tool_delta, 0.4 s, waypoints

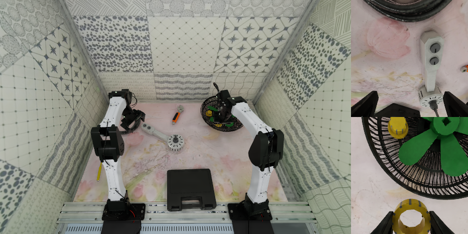R 267 732 555, 0 96 28, 100 1 -3, 47. L -225 741 533, 21 98 2, 62 -15 77, 92. Camera 875, 1 78 63, 100 -1 0

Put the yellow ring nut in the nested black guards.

R537537521496500508489 L500500500500500500501
